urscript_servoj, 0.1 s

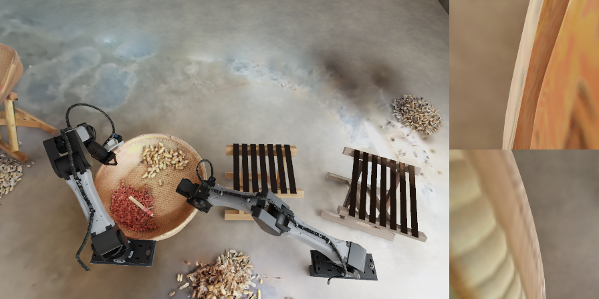R joints 68 169 142 -50 5 91, 227 153 171, 16 18 -97, -38 -90 -23, 14. L joints 31 151 107 -52 12 59, 400 578 180, 2 -23 -97, -46 -87 19, 14. Camera -98 31 1202, 51 2 -86, 5 -100 1
servoj([1.1938, 2.9495, 2.4734, -0.8663, 0.0870, 1.5893]) # right
rq_move(216) # right
servoj([0.5350, 2.6353, 1.8693, -0.9075, 0.2051, 1.0291]) # left
rq_move(216) # left

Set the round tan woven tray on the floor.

servoj([1.2202, 3.0528, 2.5621, -0.8177, 0.1054, 1.6131]) # right
rq_move(255) # right
servoj([0.5373, 2.6891, 1.8528, -0.7525, 0.1893, 0.9957]) # left
rq_move(255) # left
